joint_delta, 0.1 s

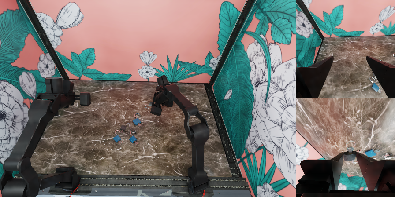R joints 20 118 100 -47 -15 122, 449 -98 105, 28 39 -88, -95 20 -22, 29. L joints -1 69 75 -44 1 1, 352 298 285, 78 -3 -62, -4 -100 0, 86. Camera -146 -57 876, 64 -1 -77, 1 -100 2

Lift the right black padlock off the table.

R510497521473480418471
